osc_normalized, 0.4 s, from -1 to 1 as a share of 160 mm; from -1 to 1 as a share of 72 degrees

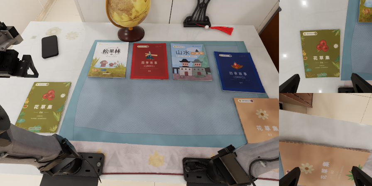R 154 -517 67, 2 -4 -100, -99 -15 -2, 92. L 233 397 176, 24 -1 -97, 0 -100 1, 92. Camera -45 -5 545, 51 5 -86, 5 -100 -2

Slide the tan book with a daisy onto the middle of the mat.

[-0.044, -0.091, -0.188, 0.048, 0.020, -0.051, -1.00, 0.000, 0.000, 0.000, 0.000, 0.000, 0.000, -1.00]
